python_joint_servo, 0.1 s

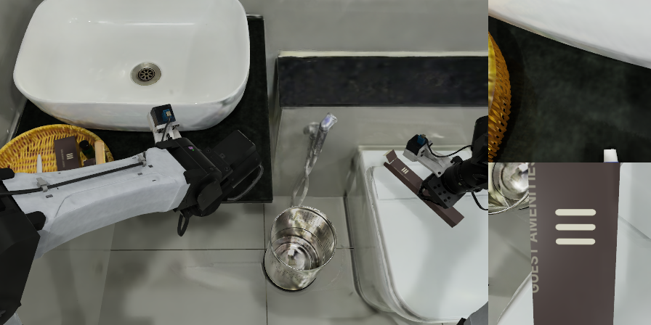R joints -22 122 64 -25 -13 -60, 360 -412 -70, 19 17 -97, 63 -77 -1, 28. L joints -47 109 71 -47 -52 -66, 337 141 93, 62 49 -61, 45 -86 -24, 31. Camera 0 -2 701, 49 -1 -87, 0 -100 1
right.servo_j([-0.380, 2.138, 1.120, -0.428, -0.226, -1.056])
right.gripper.move(0.028)
left.servo_j([-0.828, 1.898, 1.243, -0.827, -0.903, -1.153])
left.gripper.move(0.031)

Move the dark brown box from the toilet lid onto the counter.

right.servo_j([-0.310, 2.062, 1.092, -0.487, -0.211, -1.004])
right.gripper.move(0.025)
left.servo_j([-0.795, 1.797, 1.186, -0.814, -0.898, -1.100])
left.gripper.move(0.032)
